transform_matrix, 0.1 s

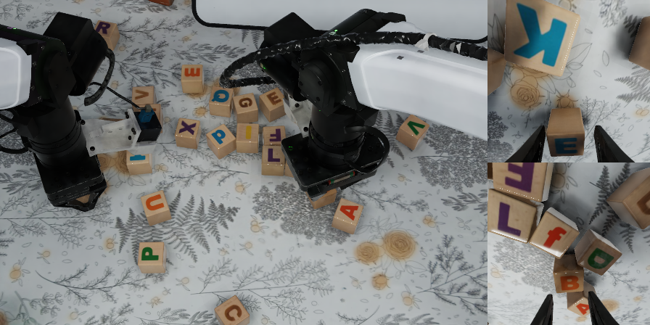R 255 -67 49, -2 -2 -100, 42 -91 1, 36. L 247 243 23, -3 1 -100, -89 -46 2, 51. Camera -99 -1 724, 49 5 -87, 7 -100 -2
right matrix: 0.906 0.424 -0.015 0.255 0.424 -0.906 -0.016 -0.067 -0.020 0.008 -1.000 0.049; gripper: 0.036
left matrix: 0.460 -0.887 -0.033 0.247 -0.888 -0.460 0.010 0.243 -0.024 0.025 -0.999 0.023; gripper: 0.051

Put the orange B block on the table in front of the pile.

right matrix: 0.909 0.418 -0.007 0.258 0.418 -0.909 0.002 -0.065 -0.005 -0.004 -1.000 0.048
left matrix: 0.459 -0.889 -0.016 0.252 -0.889 -0.459 0.004 0.242 -0.011 0.012 -1.000 0.023; gripper: 0.050
